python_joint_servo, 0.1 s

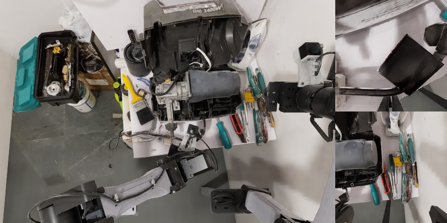R joints -14 77 100 -84 -7 -11, 280 -275 308, 48 1 -88, -1 -100 -2, 92. L joints -69 89 43 -18 -23 -45, 185 -49 37, 52 -23 -83, -34 -94 5, 6. Camera 79 28 817, 30 -1 -96, -2 -100 1
right.servo_j([-0.241, 1.342, 1.738, -1.464, -0.116, -0.199])
right.gripper.move(0.092)
left.servo_j([-1.205, 1.549, 0.748, -0.312, -0.402, -0.785])
left.gripper.move(0.006)

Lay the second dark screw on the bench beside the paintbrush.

left.servo_j([-1.227, 1.502, 0.741, -0.356, -0.412, -0.812])
left.gripper.move(0.000)
